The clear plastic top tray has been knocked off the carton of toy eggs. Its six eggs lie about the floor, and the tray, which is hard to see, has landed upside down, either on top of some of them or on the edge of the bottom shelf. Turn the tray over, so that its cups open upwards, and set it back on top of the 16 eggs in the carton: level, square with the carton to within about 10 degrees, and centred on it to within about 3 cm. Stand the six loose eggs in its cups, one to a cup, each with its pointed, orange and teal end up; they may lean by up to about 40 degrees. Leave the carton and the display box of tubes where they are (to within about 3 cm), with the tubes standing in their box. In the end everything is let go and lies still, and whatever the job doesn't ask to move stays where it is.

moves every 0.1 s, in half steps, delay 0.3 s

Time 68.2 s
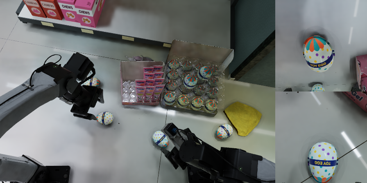C567 R534677281453577543568501573074 L473674308539591487530501596066

R489556506494498495500
R492542503495496498500
R489532504496496500500
R493520497496496498500
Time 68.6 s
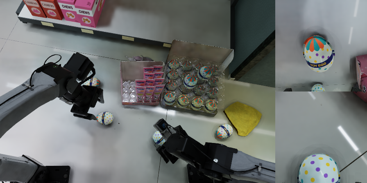C567 R531688285460580544572499569074 L473674308539591487530501596066

R497512492495496498500
R497502492
R494500493
R494498493
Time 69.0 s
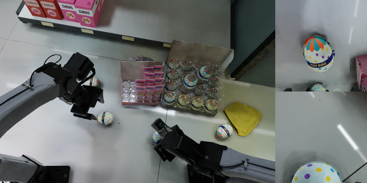C567 R530692287461581543572498569074 L473674308539591487530501596066

R496498494
R495498496
R497498497
R496498498
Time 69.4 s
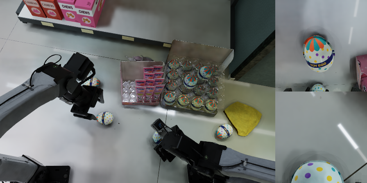C567 R530693286461582542572499570074 L473674308539591487530501596066

hold
hold
hold
hold
